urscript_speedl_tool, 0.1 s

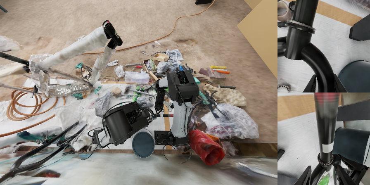R 157 677 87, -6 70 -71, -27 -70 -66, 46. L 71 719 6, 54 84 -6, 20 -20 -96, 31. Camera 799, -1 93 36, 100 1 0

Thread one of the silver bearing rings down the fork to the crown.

speedl(in_tool([0.072, 0.027, -0.097, 0.58, 0.01, -0.13]), a=5) # right
rq_move(132) # right
speedl(in_tool([-0.042, -0.010, 0.067, 0.48, -0.19, 0.16]), a=5) # left
rq_move(255) # left
